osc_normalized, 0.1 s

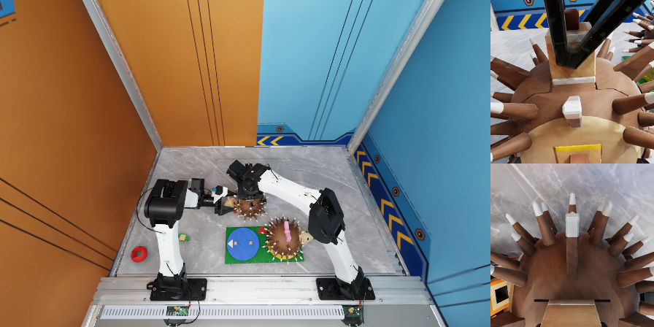R 345 41 118, 34 2 -94, 6 -100 0, 31. L 342 110 60, 3 -99 -14, -100 -2 -7, 72. Camera -124 56 884, 65 0 -76, 0 -100 -1

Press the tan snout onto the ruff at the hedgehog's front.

[0.000, 0.000, 0.000, 0.000, 0.000, 0.000, 1.00, -0.003, 0.005, -0.007, -0.007, 0.009, 0.001, -0.48]
